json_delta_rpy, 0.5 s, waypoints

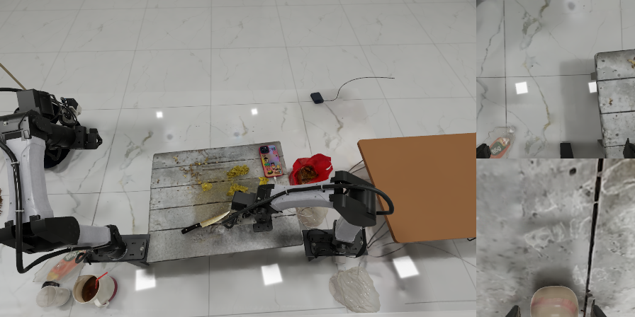R 79 -123 27, 0 -2 -100, 100 7 0, 47. L 278 446 303, 46 0 -89, 0 -100 0, 92. Camera -182 -33 956, 51 -1 -86, -3 -100 0

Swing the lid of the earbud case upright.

{"right": {"position": {"x": -1.5, "y": 0.1, "z": -1.9}, "rotation": {"roll": 0.2, "pitch": 0.0, "yaw": 0.8}}, "left": {"position": {"x": 0.1, "y": 0.0, "z": 0.1}}}
